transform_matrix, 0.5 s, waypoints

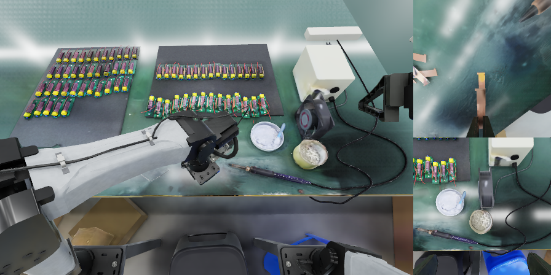R 279 -352 305, 47 0 -89, 0 -100 0, 92. L 237 2 42, 0 0 -100, -80 -61 0, 6. Camera 85 -27 573, 44 2 -90, 0 -100 -2
right matrix: 0.885 -0.005 0.465 0.279 -0.006 -1.000 0.000 -0.352 0.465 -0.003 -0.885 0.305; gripper: 0.092
left matrix: 0.606 -0.796 0.004 0.237 -0.796 -0.606 0.000 0.002 0.003 -0.003 -1.000 0.042; gripper: 0.006

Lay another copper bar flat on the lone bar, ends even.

right matrix: 0.885 -0.005 0.466 0.279 -0.006 -1.000 0.000 -0.352 0.466 -0.003 -0.885 0.305
left matrix: 0.606 -0.796 -0.003 0.235 -0.796 -0.606 0.002 0.003 -0.004 0.001 -1.000 0.019; gripper: 0.000
